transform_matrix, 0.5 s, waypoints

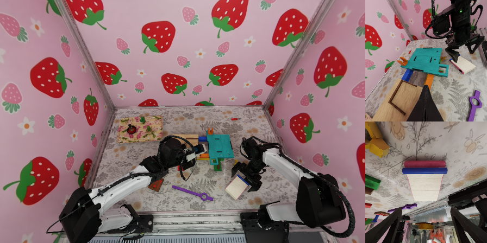R 155 -225 77, -23 26 -94, -75 -66 1, 93. L 244 -9 225, 41 -81 -42, -90 -30 -30, 0. Camera -107 71 893, 63 -1 -78, -2 -100 0
right matrix: 0.613 -0.755 -0.234 0.155 -0.708 -0.656 0.261 -0.225 -0.351 0.006 -0.936 0.077; gripper: 0.093
left matrix: -0.118 -0.903 0.414 0.244 -0.503 -0.305 -0.809 -0.009 0.856 -0.304 -0.418 0.225; gripper: 0.000

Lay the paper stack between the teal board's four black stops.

right matrix: 0.614 -0.754 -0.233 0.144 -0.706 -0.657 0.264 -0.211 -0.353 0.003 -0.936 0.026; gripper: 0.094
left matrix: -0.118 -0.903 0.413 0.244 -0.504 -0.304 -0.808 -0.009 0.856 -0.304 -0.419 0.224
